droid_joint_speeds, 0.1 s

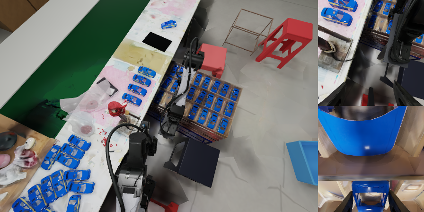R joints -85 143 48 -7 -1 9, 24 -448 32, 1 21 -98, -100 7 0, 50. L joints -71 63 49 -40 3 2, 88 -51 397, 15 -58 -80, -96 -27 1, 69. Camera 0 0 1026, 14 -33 -93, -92 -39 0

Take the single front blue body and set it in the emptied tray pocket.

[0.00, -0.01, -0.01, -0.01, 0.00, 0.00, 0.57, 0.00, 0.00, 0.00, 0.00, 0.00, 0.00, 0.24]
